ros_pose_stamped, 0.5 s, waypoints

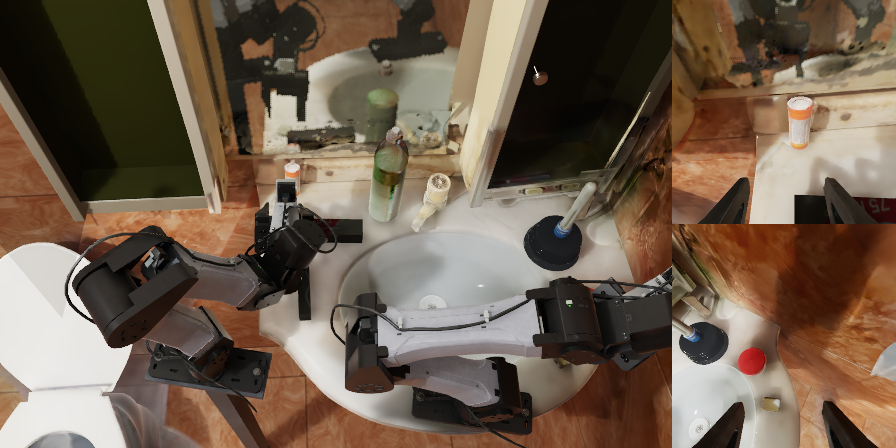R 98 -406 251, 50 -56 -67, -75 -67 0, 59. L 289 147 99, 91 22 -34, 19 -98 -11, 56. Camera -271 -38 1051, 49 8 -87, 15 -99 0
right_pose: {position: {x: 0.0976, y: -0.4059, z: 0.2513}, orientation: {x: 0.833, y: -0.372, z: 0.373, w: 0.168}}
right_gripper: {position: 0.0587}
left_pose: {position: {x: 0.2890, y: 0.1467, z: 0.0987}, orientation: {x: -0.817, y: -0.049, z: -0.565, w: 0.098}}
left_gripper: {position: 0.0558}

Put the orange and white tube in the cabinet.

right_pose: {position: {x: 0.0976, y: -0.4061, z: 0.2512}, orientation: {x: 0.833, y: -0.372, z: 0.372, w: 0.168}}
right_gripper: {position: 0.0581}
left_pose: {position: {x: 0.3311, y: 0.1463, z: 0.0816}, orientation: {x: -0.804, y: -0.018, z: -0.591, w: 0.063}}
left_gripper: {position: 0.0570}
